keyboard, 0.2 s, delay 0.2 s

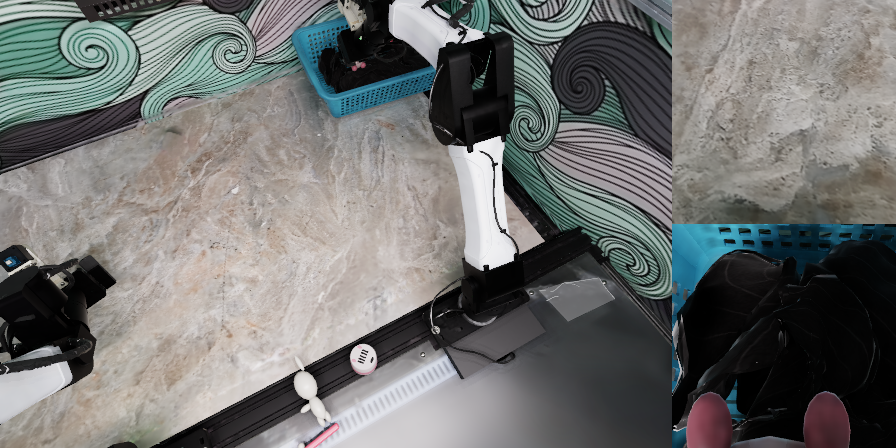R 38 570 732, -28 80 52, 89 2 45, 52. L -494 630 211, -58 53 62, 74 2 67, 94. Camera 700, 0 89 46, 100 0 0

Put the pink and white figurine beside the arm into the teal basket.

R> a2 f13 w9 i1 x40
